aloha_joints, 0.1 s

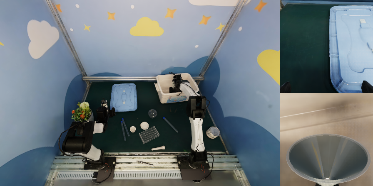R joints 4 142 125 -52 0 6, 566 -272 39, 35 2 -94, -3 -100 -4, 11. L joints -2 90 23 39 -6 -3, 382 313 71, 87 9 -48, 10 -100 -1, 96. Camera -119 50 884, 64 -1 -77, -1 -100 0
[-0.027, 1.567, 0.404, 0.675, -0.112, -0.058, 1.00, 0.063, 2.487, 2.185, -0.902, 0.008, 0.096, 0.11]

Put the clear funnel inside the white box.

[-0.027, 1.567, 0.404, 0.675, -0.112, -0.058, 1.00, 0.067, 2.526, 2.204, -0.878, -0.001, 0.095, 0.06]
